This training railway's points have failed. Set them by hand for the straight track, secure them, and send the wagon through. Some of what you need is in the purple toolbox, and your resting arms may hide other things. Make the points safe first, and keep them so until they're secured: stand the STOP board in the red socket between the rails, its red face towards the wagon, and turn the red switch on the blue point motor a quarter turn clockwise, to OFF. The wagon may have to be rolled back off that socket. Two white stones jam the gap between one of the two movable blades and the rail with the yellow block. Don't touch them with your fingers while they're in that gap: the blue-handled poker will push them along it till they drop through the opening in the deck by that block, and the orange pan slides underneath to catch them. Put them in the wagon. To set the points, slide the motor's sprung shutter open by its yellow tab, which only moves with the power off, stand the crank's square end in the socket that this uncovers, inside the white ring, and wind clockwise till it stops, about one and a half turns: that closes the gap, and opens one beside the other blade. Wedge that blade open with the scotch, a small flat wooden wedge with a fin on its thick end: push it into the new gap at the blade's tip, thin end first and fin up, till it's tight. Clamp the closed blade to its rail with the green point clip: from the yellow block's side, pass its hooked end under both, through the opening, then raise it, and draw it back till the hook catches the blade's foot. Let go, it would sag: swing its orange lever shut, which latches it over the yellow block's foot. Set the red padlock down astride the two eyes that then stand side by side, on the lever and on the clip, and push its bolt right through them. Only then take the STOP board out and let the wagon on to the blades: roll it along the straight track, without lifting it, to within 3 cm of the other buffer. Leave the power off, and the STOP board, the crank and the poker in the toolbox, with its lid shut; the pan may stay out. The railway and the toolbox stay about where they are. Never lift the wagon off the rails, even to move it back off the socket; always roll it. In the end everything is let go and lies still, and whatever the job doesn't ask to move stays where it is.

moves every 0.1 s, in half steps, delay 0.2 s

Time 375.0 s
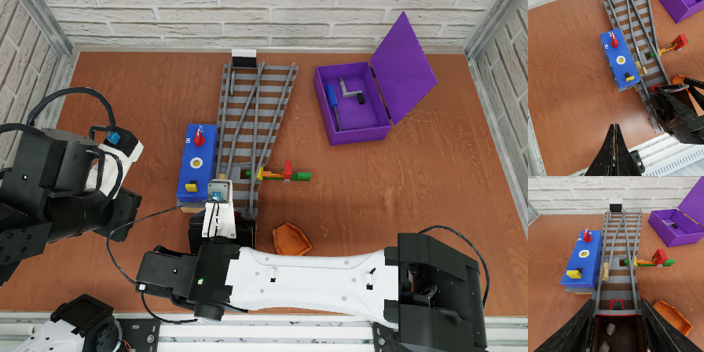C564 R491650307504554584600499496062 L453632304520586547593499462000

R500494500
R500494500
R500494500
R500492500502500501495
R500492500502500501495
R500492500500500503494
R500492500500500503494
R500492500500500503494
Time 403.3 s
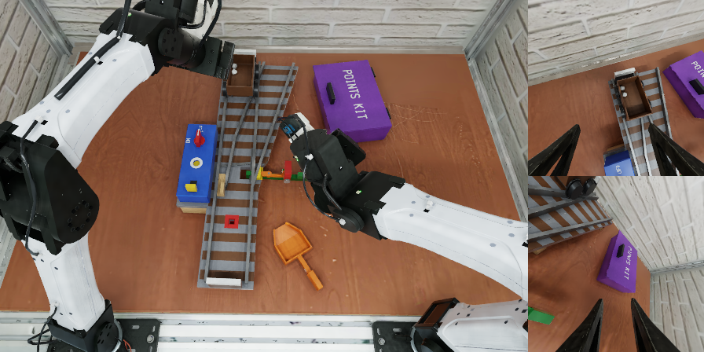C564 R542645343517549585563428529037 L479632384520577561596499470090

hold
hold
hold
hold
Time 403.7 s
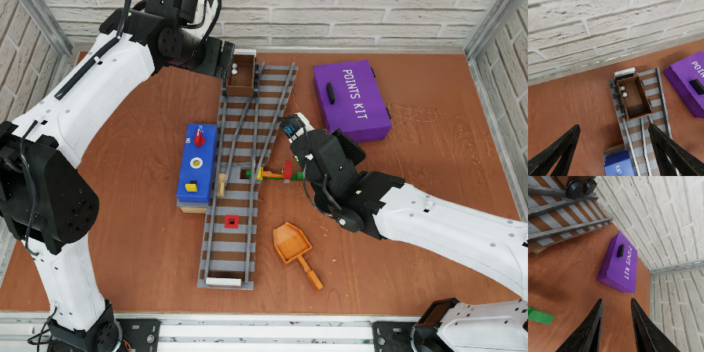C564 R542645343517549585563428529037 L479632384520577561596499470090

hold
hold
hold
hold
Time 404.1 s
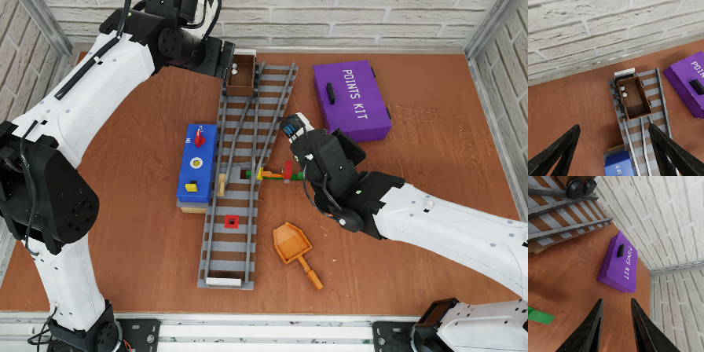C564 R542645343517549585563428529037 L479632384520577561596499470090

done
